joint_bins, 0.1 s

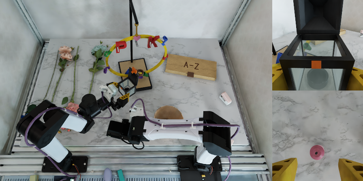R joints 80 96 69 -55 32 82, 151 -7 105, 54 1 -84, -9 -99 -7, 51. L joints -32 94 20 72 17 1, 305 43 152, 63 -77 -3, -77 -63 0, 61. Camera -158 -9 950, 50 -1 -87, -1 -100 1

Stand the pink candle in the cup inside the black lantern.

127 131 129 128 128 128 136 128 128 128 128 128 128 57
